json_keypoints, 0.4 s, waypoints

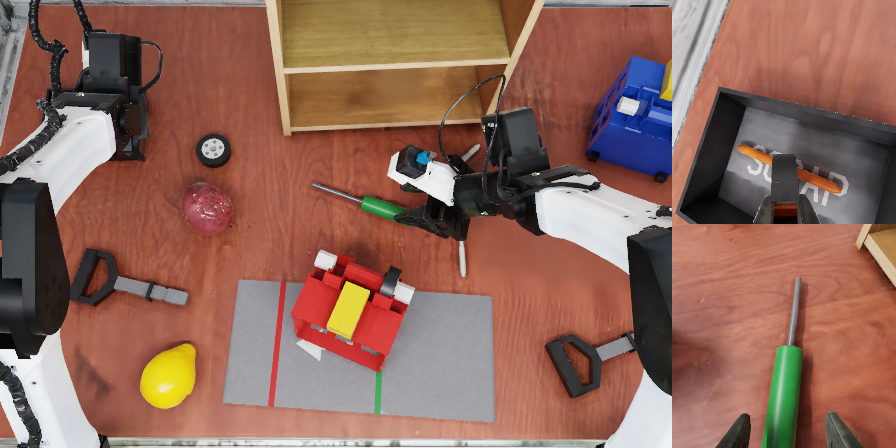R 380 -81 47, 19 74 -64, 97 -25 0, 45. L 512 365 62, 48 47 -74, 31 -88 -35, 14. Camera 22 22 855, 37 0 -93, 0 -100 0
{"right": {"points": [357.3, -170.3, 124.6, 348.4, -73.2, 47.5, 411.5, -89.3, 47.4]}, "left": {"points": [454.3, 308.8, 151.0, 517.0, 350.1, 55.8, 506.2, 380.3, 67.9]}}

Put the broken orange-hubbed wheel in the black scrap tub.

{"right": {"points": [358.6, -170.0, 125.6, 348.1, -73.0, 48.4, 412.1, -89.0, 47.8]}, "left": {"points": [460.5, 310.9, 150.0, 522.9, 362.2, 60.7, 515.9, 379.5, 68.0]}}
